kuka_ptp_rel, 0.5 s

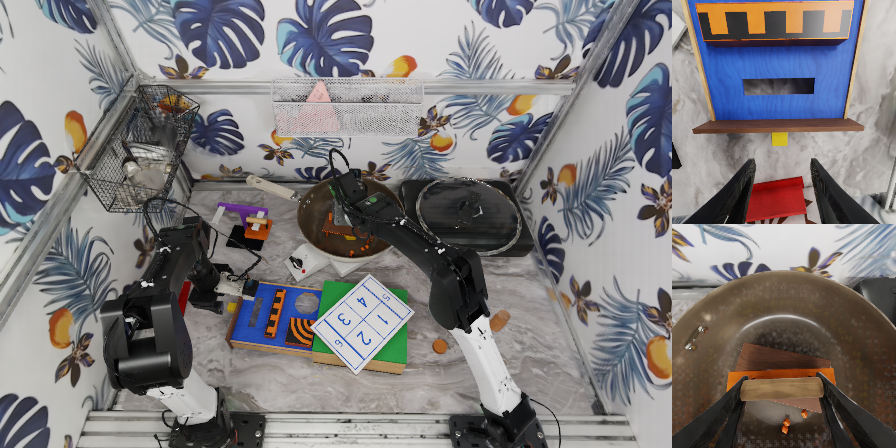R joints 38 138 130 -44 23 29, 528 5 145, 68 2 -73, 1 -100 -2, 68. L joints 13 94 70 -68 8 107, 274 328 100, -3 -14 -99, -99 13 1, 54. Camera -122 54 902, 62 0 -78, 0 -100 1

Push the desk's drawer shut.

R: PTP_REL {A1 0.06, A2 0.20, A3 -1.43, A4 1.20, A5 0.09, A6 0.03}
R: GRIP(27.4)
L: PTP_REL {A1 -0.74, A2 0.87, A3 -3.76, A4 7.18, A5 -0.06, A6 -1.20}
L: GRIP(54.7)
